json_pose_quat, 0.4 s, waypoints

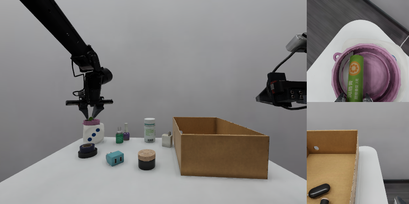R 242 -290 189, 97 1 -24, 0 -100 -4, 83. L 499 265 113, 40 30 -87, 60 -80 0, 14. Camera -37 -12 194, 100 1 -3, 1 -100 -1
{"right": {"position": [0.242, -0.290, 0.189], "rotation": [0.018, -0.789, 0.013, -0.615], "gripper": 0.083}, "left": {"position": [0.499, 0.265, 0.113], "rotation": [0.080, -0.916, -0.308, -0.246], "gripper": 0.014}}

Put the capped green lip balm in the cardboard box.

{"right": {"position": [0.242, -0.290, 0.190]}, "left": {"position": [0.497, 0.242, 0.142], "rotation": [0.078, -0.916, -0.309, -0.244], "gripper": 0.000}}
